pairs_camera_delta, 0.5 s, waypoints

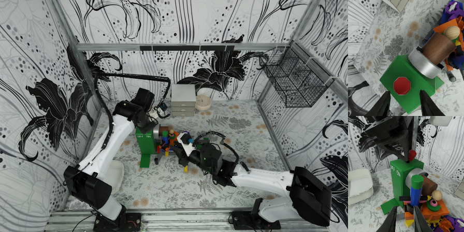R 3 131 744, -79 -35 51, 60 -62 51, 26. L -126 35 781, 3 19 98, 59 79 -17, 40. Camera 884, 0 -64 -77

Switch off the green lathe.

R: rotation rx=+0.0 ry=+0.0 rz=+0.0 grip=-1 | L: position x=+3 y=-2 z=+22 rotation rx=+0.9 ry=+0.1 rz=+0.1 grip=+1
